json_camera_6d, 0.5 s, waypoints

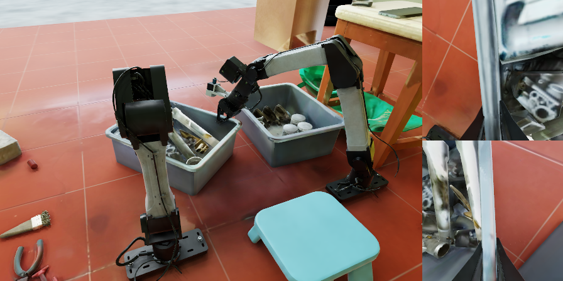R 35 -75 1021, -49 63 60, 54 -31 78, 19. L -221 34 875, -28 74 61, 58 -38 73, 21. Camera 647, 0 -81 -58
{"right": {"position": [0.035, -0.075, 1.021], "rotation": [-0.681, -0.707, 0.192, 0.543, -0.312, 0.779], "gripper": 0.019}, "left": {"position": [-0.221, 0.034, 0.875], "rotation": [-0.768, -0.556, 0.318, 0.575, -0.379, 0.725], "gripper": 0.021}}

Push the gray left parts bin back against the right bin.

{"right": {"position": [0.069, -0.096, 1.010], "rotation": [-0.462, -0.816, 0.347, 0.763, -0.167, 0.624], "gripper": 0.005}, "left": {"position": [-0.226, -0.014, 0.892], "rotation": [-0.543, -0.701, 0.462, 0.785, -0.228, 0.576], "gripper": 0.005}}
